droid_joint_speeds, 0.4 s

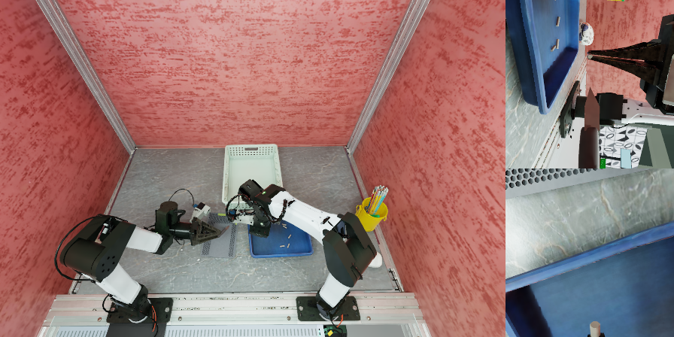R joints 42 96 72 -59 -2 -35, 237 -82 92, 7 11 -99, 97 -22 4, 3. L joints -18 95 22 46 73 -65, 218 65 103, -5 -99 -14, 1 -14 99, 10. Camera -133 -58 888, 64 -1 -77, -1 -100 0

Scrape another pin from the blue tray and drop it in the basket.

[0.28, 0.02, 0.17, 0.01, 0.05, 0.42, 1.00, 0.00, 0.00, 0.00, 0.00, 0.00, 0.00, 1.00]
